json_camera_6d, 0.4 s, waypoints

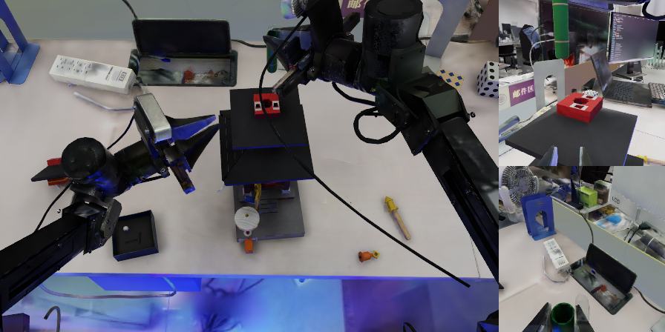R 35 -179 639, -73 -41 54, 65 -67 36, 15. L -59 -64 706, 87 -48 11, 48 76 -43, 18. Camera 862, -1 -48 -88
{"right": {"position": [0.035, -0.179, 0.639], "rotation": [-0.219, -0.611, -0.761, 0.647, -0.675, 0.355], "gripper": 0.015}, "left": {"position": [-0.059, -0.064, 0.706], "rotation": [-0.122, -0.428, -0.895, 0.481, 0.764, -0.430], "gripper": 0.018}}

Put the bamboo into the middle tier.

{"right": {"position": [0.030, -0.147, 0.632], "rotation": [-0.209, -0.605, -0.768, 0.652, -0.672, 0.351], "gripper": 0.000}, "left": {"position": [-0.059, -0.065, 0.706], "rotation": [-0.122, -0.427, -0.896, 0.485, 0.762, -0.429], "gripper": 0.017}}
